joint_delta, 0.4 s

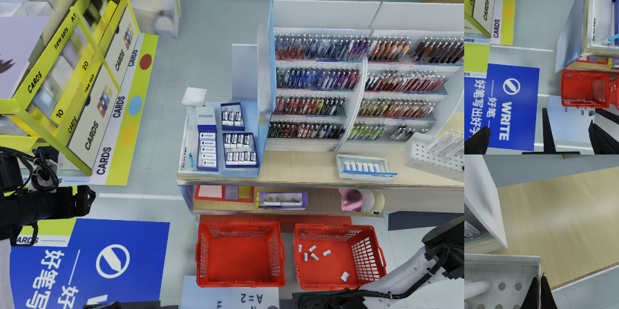R joints -56 135 127 -37 -22 -26, 399 -791 168, 69 -34 -64, -39 -92 7, 2. L joints 13 77 99 -84 7 12, 273 356 307, 49 -1 -87, 0 -100 1, 92. Camera 47 -8 871, 49 -3 -87, -5 -100 0

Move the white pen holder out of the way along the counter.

R479597578491481489498
